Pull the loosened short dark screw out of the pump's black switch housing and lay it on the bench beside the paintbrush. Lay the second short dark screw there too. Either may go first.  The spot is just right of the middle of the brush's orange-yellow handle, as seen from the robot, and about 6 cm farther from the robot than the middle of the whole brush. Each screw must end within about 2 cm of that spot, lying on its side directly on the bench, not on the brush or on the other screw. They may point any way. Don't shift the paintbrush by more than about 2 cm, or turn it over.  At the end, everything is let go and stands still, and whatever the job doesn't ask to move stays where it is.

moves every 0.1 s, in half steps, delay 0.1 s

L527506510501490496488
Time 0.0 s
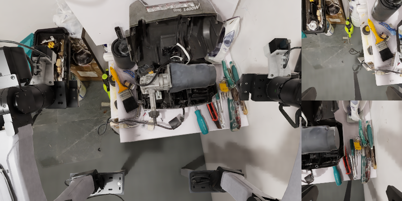C573 R569628305497588548600502503092 L433630298498589545600499506092

L555514521502480493488
L564516527504474491493
L563516530508464490487
L558512533510456489487
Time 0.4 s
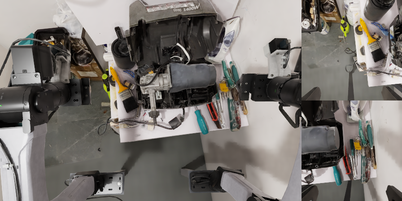C573 R569628305497588548600502503092 L443633300500590544600496508078

L549510533510456491493
L555510538510456489487
L556516542510452489488
L553520540508456490494
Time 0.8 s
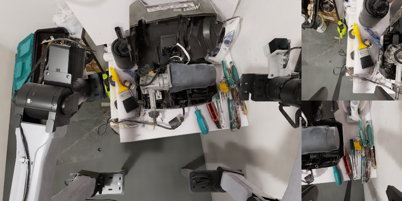C573 R569628305497588548600502503092 L454635304498588547597490523059

L555520540508456490487
L557518539508452490487
L555516538508456492493
L560512541510456491488
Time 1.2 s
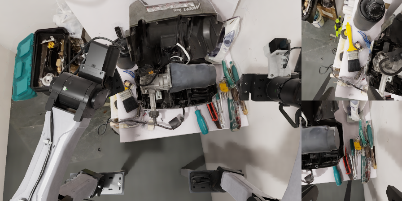C573 R569628305497588548600502503092 L466640309495589546591486538044

L559500545516454488488
L556492544518458489493
L560496543516458490488
L560502541514460490488
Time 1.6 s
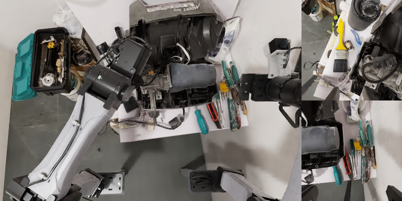C573 R569628305497588548600502503092 L477644313491588546583481552030

L559504539514462490494
L547506534511472495500
L536504528510480498500
L529500526510486500500
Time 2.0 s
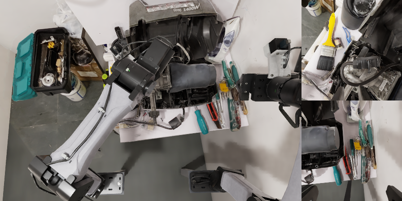C573 R569628305497588548600502503092 L487647318489588547575477562021

L524498521508490500500
L521498519509492502500
L517496518507494502500
L515496517507494502500
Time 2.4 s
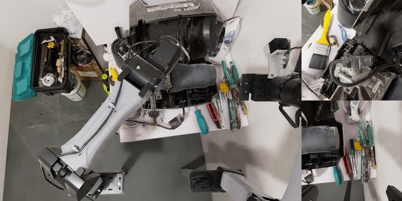C573 R569628305497588548600502503092 L491649319488587547573475564021

L515496517507496502500
L515498517507496504500
L514498515507496504500
L510494514505496505500
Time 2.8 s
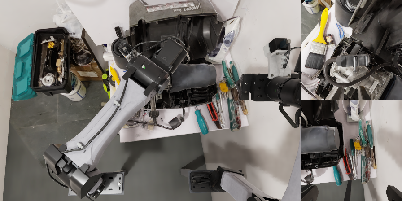C573 R569628305497588548600502503092 L493650320488587547572475564021

L503492514505496503500
L499488513505496503500
L496492509505496505500
L498492509505496505500
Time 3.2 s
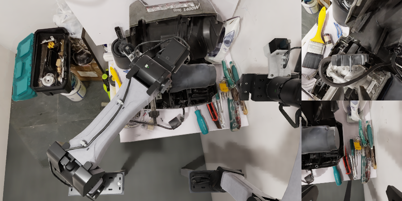C573 R569628305497588548600502503092 L495650321489587548572474564021

L496492507505496505500
L498494507
L499496502
hold
